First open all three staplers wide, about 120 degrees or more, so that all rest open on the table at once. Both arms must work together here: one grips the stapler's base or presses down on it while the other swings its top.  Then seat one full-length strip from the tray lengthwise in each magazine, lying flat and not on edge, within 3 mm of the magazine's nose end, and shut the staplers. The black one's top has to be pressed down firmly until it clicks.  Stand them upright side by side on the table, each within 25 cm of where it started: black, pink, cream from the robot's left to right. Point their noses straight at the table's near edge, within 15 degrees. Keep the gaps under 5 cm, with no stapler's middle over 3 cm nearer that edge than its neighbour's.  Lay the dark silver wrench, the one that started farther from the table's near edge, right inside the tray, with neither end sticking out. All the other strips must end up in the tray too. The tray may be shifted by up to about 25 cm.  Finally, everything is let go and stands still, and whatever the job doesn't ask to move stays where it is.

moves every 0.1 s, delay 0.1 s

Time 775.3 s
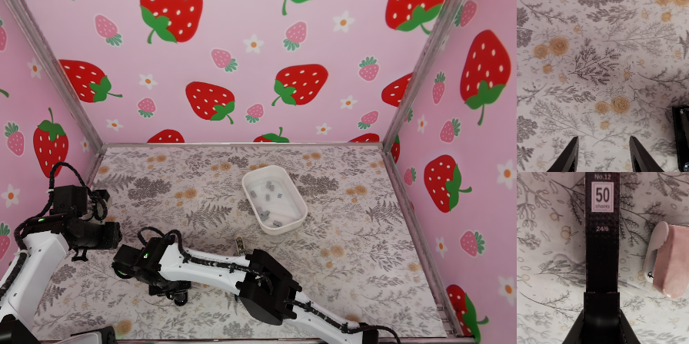C550 R441711323498599514599500517026 L395689348500591541600499502049

R502494504500506499490
R503489509500512498490
R500494512500512499490
R500505514500510499490
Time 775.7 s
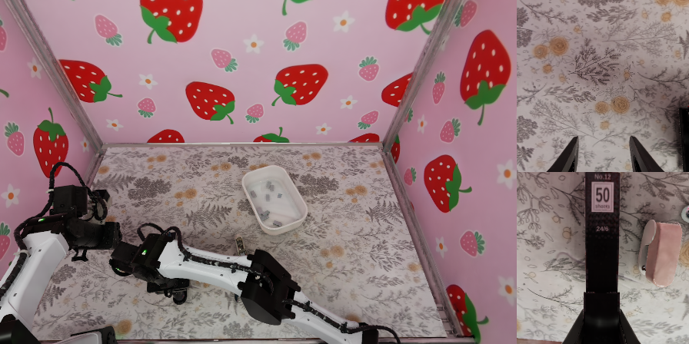C550 R441706324498599514599501511026 L395689348500591541600499502049

R504515511500508497490
R501518509500506497490
R496515509501504499490
R495511508
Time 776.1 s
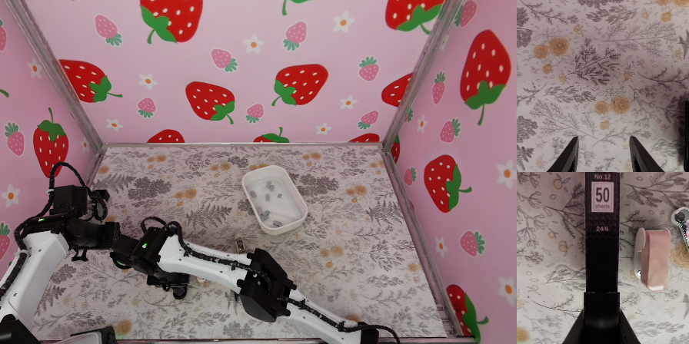C550 R441708327500599513600500503026 L395689348500591541600499502049

R497509507
R498509506
R499510506
R499511505
R499512505
R500513504
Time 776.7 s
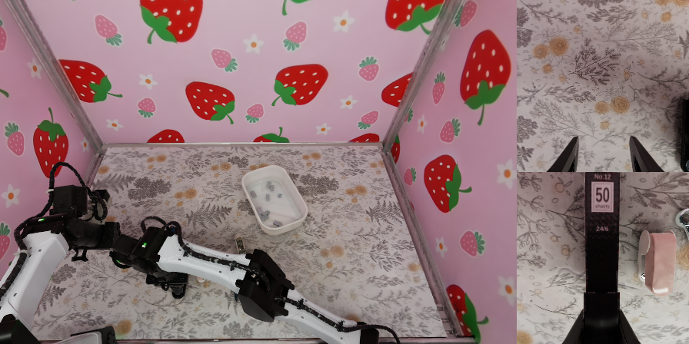C550 R441708327499599514600501502026 L395689348500591541600499502049

R500511504
R500509505
R499506505
R499506505
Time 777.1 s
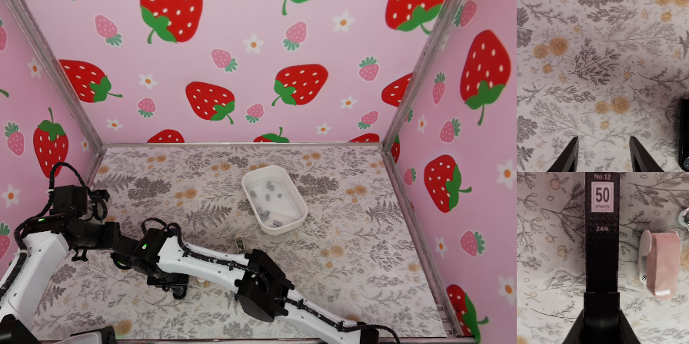C550 R441710327500599513600500502026 L395689348500591541600499502049

R500505504
R500504503
R501503503
R501501502
